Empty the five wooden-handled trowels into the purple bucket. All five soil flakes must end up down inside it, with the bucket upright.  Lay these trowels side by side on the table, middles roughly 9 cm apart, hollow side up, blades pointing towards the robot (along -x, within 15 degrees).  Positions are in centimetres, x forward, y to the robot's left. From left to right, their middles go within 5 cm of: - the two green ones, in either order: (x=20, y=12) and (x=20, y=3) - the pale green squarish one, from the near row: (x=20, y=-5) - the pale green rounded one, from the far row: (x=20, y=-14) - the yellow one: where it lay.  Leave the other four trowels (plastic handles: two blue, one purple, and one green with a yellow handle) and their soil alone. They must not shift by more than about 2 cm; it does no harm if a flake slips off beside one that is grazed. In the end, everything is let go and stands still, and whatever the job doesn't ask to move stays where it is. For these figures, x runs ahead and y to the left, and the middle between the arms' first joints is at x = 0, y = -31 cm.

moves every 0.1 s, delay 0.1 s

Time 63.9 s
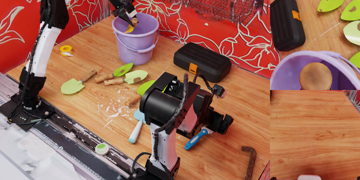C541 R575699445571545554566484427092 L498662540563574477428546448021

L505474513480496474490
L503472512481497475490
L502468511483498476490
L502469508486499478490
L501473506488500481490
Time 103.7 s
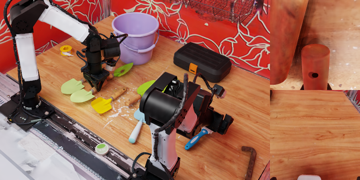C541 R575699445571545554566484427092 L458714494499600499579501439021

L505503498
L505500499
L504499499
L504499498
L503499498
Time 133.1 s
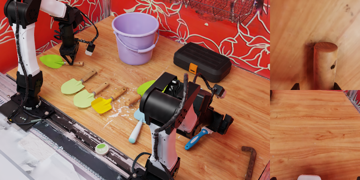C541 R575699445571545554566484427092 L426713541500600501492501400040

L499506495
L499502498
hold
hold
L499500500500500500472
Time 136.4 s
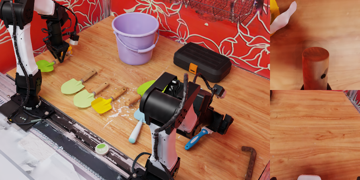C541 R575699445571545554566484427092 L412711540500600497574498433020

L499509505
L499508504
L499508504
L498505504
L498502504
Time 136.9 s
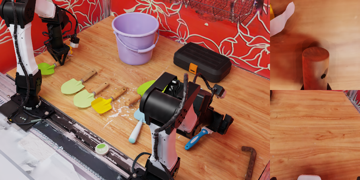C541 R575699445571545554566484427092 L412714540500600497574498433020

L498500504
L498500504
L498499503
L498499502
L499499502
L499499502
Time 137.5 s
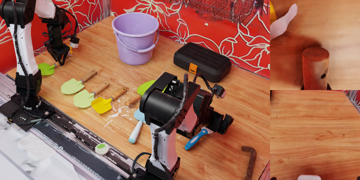C541 R575699445571545554566484427092 L411714541500600498575498433020

hold
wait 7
L500500501501499500521
L500500501501500500521
L501500501501500500515
hold
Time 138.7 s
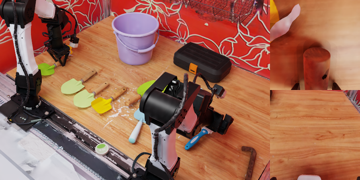C541 R575699445571545554566484427092 L411714541500600498575499434040

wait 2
L500491499
L500483499
L504469497500502500500
L507457494500504500500
L517458485501511501500
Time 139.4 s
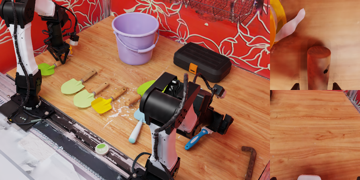C541 R575699445571545554566484427092 L412709543500600500575500434040

L527466475501517503500
L524479472499517503500
L524485472499518504500
L524487473500520504500
L518489479501516503500
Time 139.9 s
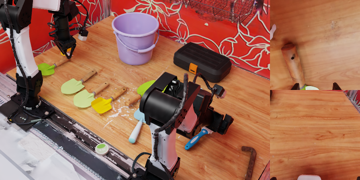C541 R575699445571545554566484427092 L423700536497600503559504419040

L522489477501518503500
L523490475502520503500
L518492479501517503500
L521491477502519502500
L522491476502520503500
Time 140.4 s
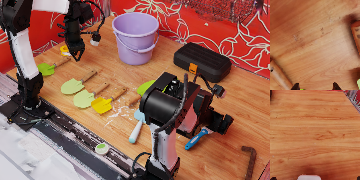C541 R575699445571545554566484427092 L434697529496600506539507408040

L517492480502516502500
L521491478502518502500
L523490479503519502500
L519490482503517501500
L524490480503519501500
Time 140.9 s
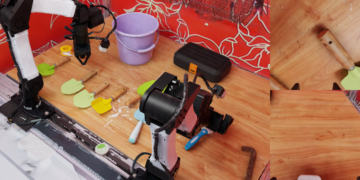C541 R575699445571545554566484427092 L446696519495599510514510402040

L525490479504519501500
L522490483504517501500
L524492480503518501500
L525494479503519502500
L521495482503516503500
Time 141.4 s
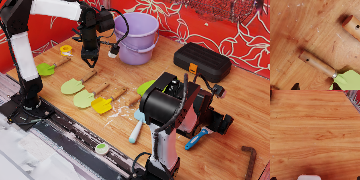C541 R575699445571545554566484427092 L457693511499599516490516402040

L525497479503518503500
L525497478504519504500
L523497481504517503500
L525497478504518503500
L526496477504518503500
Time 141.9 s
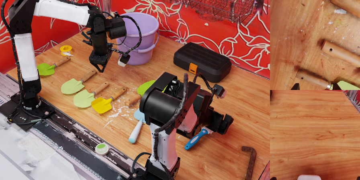C541 R575699445571545554566484427092 L467692502501598519470519406040

L525496480504517503500
L527497477505518503500
L526498476505518504500
L525498477505517504500
L527498475505518504500
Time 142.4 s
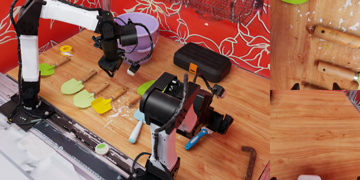C541 R575699445571545554566484427092 L480691492505597524450523417040

L527497475506518504500
L527497476506517503500
L517498483505513503500
L512499487505510504500
L510499489504509504500
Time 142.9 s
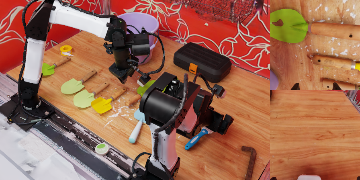C541 R575699445571545554566484427092 L491691483509596528435527429040

L512499489504509503500
L510500488504509503500
L508500490504508503500
L506500493503507503500
L505500494503506503500
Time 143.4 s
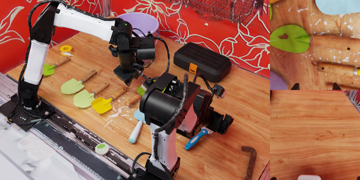C541 R575699445571545554566484427092 L496690479511595530430529435040

L504501494503505503500
L505501493503505503500
L504501493502506503500
L502501496502505503500
L500501498505526511500
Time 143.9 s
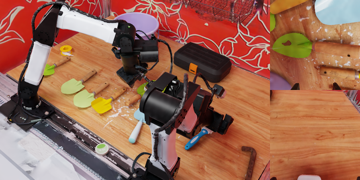C541 R575699445571545554566484427092 L499690477512594531427530438040

L499501499508547518500
L498501498510564524500
L497501498511573527500
L497501498511578529500
L497502498512580530500
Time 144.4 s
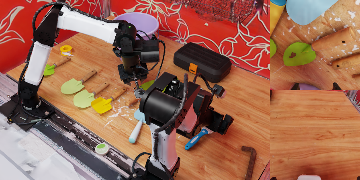C541 R575699445571545554566484427092 L499690476512594532401513499040

L497502498509560523500
L497502498506538515500
L497502498503521509500
L497502498502512506500
L497502498501507504500
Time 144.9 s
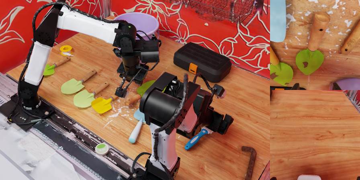C541 R575699445571545554566484427092 L498690476512594532411496546040

L497502498501505504500
L497502498501503503500
L498502499
L498501500
hold
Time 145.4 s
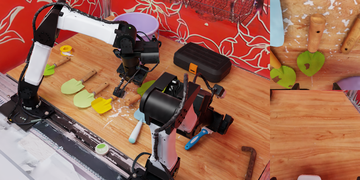C541 R575699445571545554566484427092 L498691475511594533414493550040

hold
hold
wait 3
L500511500
L500522500
L500536500
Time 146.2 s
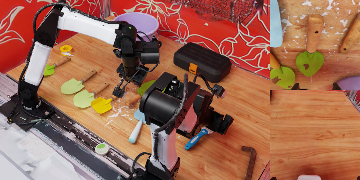C541 R575699445571545554566484427092 L498692476510594533414492550040

L501543500500501499500
L504540500
L507526499499501497500
L508520499499501496500
L507518499499501496500
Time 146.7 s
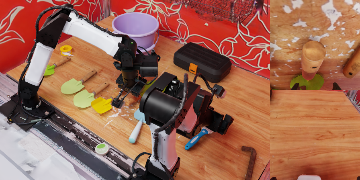C541 R575699445571545554566484427092 L497705476509594533414491550040

L503521499
L502520499
L502517499
L501515499
L500514499
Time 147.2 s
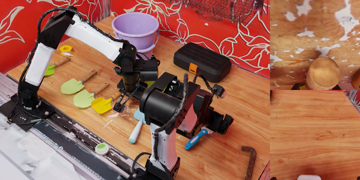C541 R575699445571545554566484427092 L498710476511594533414492550040

L500515499
L500515499
L499512499
L499509499
L499506499
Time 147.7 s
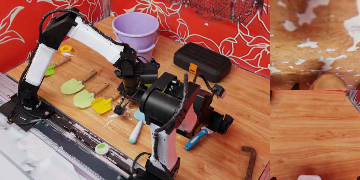C541 R575699445571545554566484427092 L498713476511594533414493550040

L499506499
L498506499
L498506499
L498505499
L499503499
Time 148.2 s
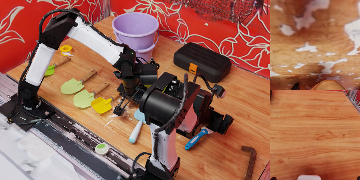C541 R575699445571545554566484427092 L498714476511594533414493550040

hold
hold
hold
L500501500500500500495
L500501500500500500495
L499500500500500501495
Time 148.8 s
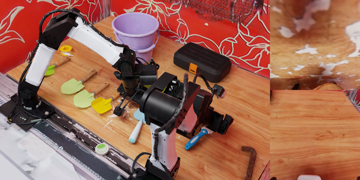C541 R575699445571545554566484427092 L498714476512594533414493551036

L498500500500500501495
L498500500500499501495
L498500500500499501495
L498500500500499501495
L498500500500500501495
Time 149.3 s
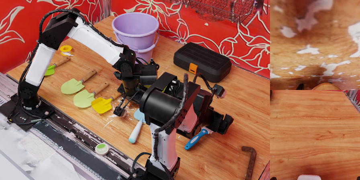C541 R575699445571545554566484427092 L498714476512594533414493551027

L498500500500500501495
L498500500500500501495
L499500500500499501495
L499500500500500501495
L499500500500500501495
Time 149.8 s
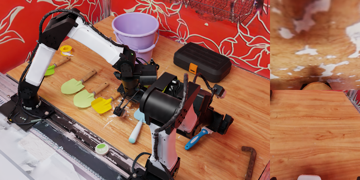C541 R575699445571545554566484427092 L498714476512594533414493551021

L499500500500500500495
L500500500500500500507
hold
hold
hold
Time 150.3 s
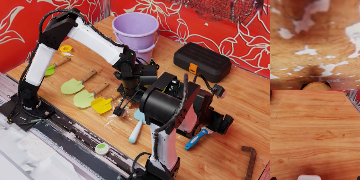C541 R575699445571545554566484427092 L498714476512594533414493551021

L500494500500500500490
L500488500
L500477501
L503465501500499497490
L504450505501496493490
L502438510501494490490
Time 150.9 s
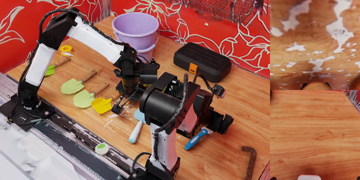C541 R575699445571545554566484427092 L495709476506594533414488550021

L499425517501490486490
L498416524502487483490
L498416533502485482490
L497419538502484483490
L499426544499482484490
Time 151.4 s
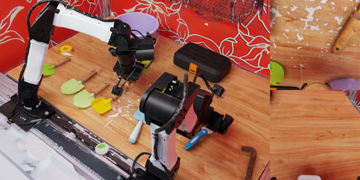C541 R575699445571545554566484427092 L495686483514593534408500538021

L500430548497481485490
L503438551494481485490
L505446551491481485490
L507461546488483486490
L510474541486484487490
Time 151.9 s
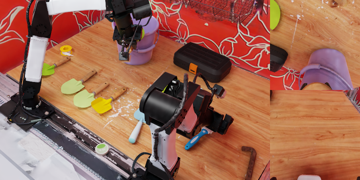C541 R575699445571545554566484427092 L496664505520592533402517512021

L509485526488489490490
L511486523487490488490
L512483524486489486490
L515482529484488483490
L515483533483486482490
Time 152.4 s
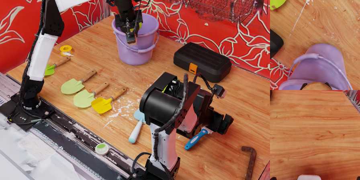C541 R575699445571545554566484427092 L498661520525595518404527489021

L514486529482487481490
L514487524481488481490
L514487520480489480490
L514485519481490479490
L513485517481490478490
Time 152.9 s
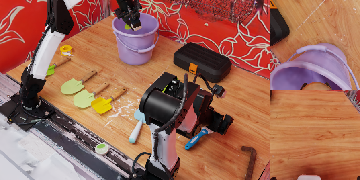C541 R575699445571545554566484427092 L498661530536593503412534467021

L514484517481491477490
L515484518482491476490
L515485519482491476490
L515486519482492475490
L515482519482493474490
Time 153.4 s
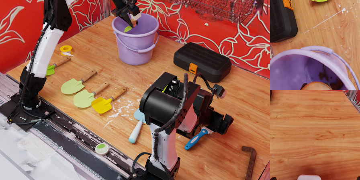C541 R575699445571545554566484427092 L498662538552585486425537444021

L515480513489496478490
L515476512491497478490
L514478510491498479490
L512480510491498480490
L509479510494498483490
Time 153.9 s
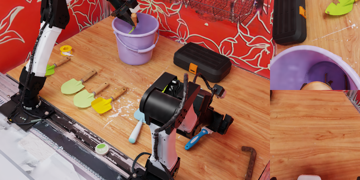C541 R575699445571545554566484427092 L499662542565572477436536432021

L508479511495498484490
L508479510495499483490
L508482511493499483490
L506483512493499483490
L507482510496499485490
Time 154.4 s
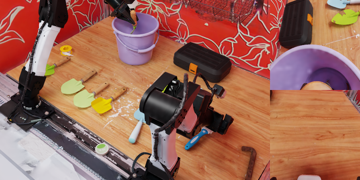C541 R575699445571545554566484427092 L499661545573563473442534426021

L507484507499500488490
L508484504501501489490
L507483503502502490490
L506484503502501491490
L506485504503501492490
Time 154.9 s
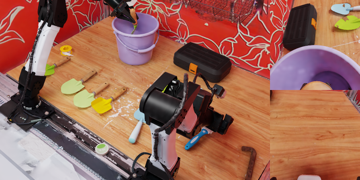C541 R575699445571545554566484427092 L499660546576558471445534424021

L505487504503501493490
L503489503503501495490
L501492502502500496490
L500494501
L500495500
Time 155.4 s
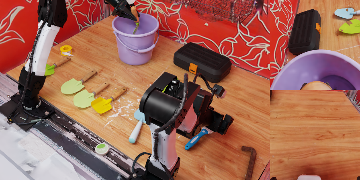C541 R575699445571545554566484427092 L501658547579554471446539425021

L499495499
L498495499
L498495499
L499495498
L499495498
L499496499
L499498499
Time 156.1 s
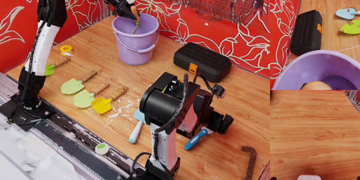C541 R575699445571545554566484427092 L501657547580553472447540425021

hold
L500502500
L500502500
L500502500
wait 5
L500497496503499505490
L500493491506498508490
L500486485512496513490
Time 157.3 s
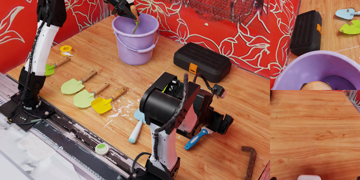C541 R575699445571545554566484427092 L500657547578556473446539425021

L500480480516495517490
L498475477519493519490
L494475478521491520490
L486482480520489521490
L483488483519487522490
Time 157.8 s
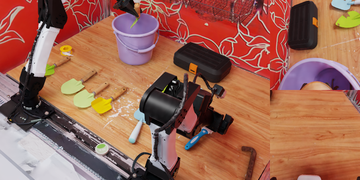C541 R575699445571545554566484427092 L502647534565576491440543432021

L477495487518484523490
L473498490517481523490
L465506493513478522490
L459512496510475520490
L455520499506473519490
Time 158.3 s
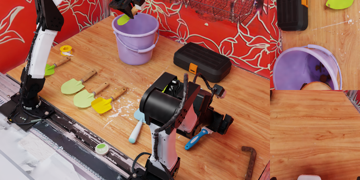C541 R575699445571545554566484427092 L494647525545589510441537428021

L456523503505472517490
L471516507505479511490
L473517507503480509490
L473519506501479508490
L478516505501483507490
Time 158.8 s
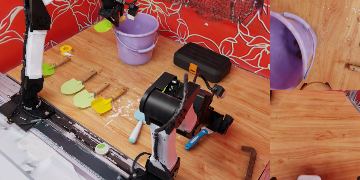C541 R575699445571545554566484427092 L479656524524595518457527414021

L476516506501481506490
L473519506500479507490
L477516506500483506490
L475517508500481506490
L472520508499479506490
